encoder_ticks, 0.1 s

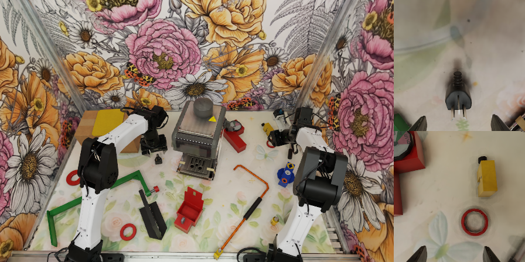R joints -16 113 84 -30 -20 -28, 483 -389 109, 57 19 -80, 30 -95 -2, 53. L joints -21 132 114 -70 0 -34, 424 138 65, 3 -2 -100, 21 -98 3, 62. Camera -124 -52 883, 64 1 -77, 1 -100 -1
1862,3339,3002,1712,1815,1725,53,1811,3553,3342,1251,2052,1664,62

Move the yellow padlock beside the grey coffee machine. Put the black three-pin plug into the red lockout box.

1855,3430,3071,1783,1783,1716,52,1804,3556,3341,1232,2047,1650,62
